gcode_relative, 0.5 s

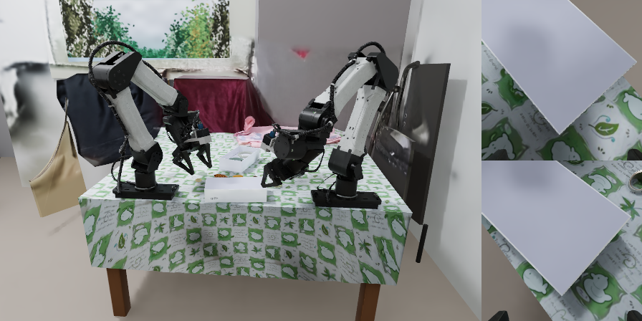R -29 -91 76, 44 53 -73, 77 -64 0, 75. L 58 144 75, -39 -57 -73, -82 57 -1, 75. Camera -919 -71 440, 94 8 -32, 9 -100 0

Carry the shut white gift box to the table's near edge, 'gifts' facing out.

T1 G91 G1 X14.0 Y7.5 Z-34.4 A-1.2 B-1.0 C-0.2 S74.7
T2 G91 G1 X-12.7 Y-8.6 Z-29.3 A0.7 B1.3 C-0.2 S74.0
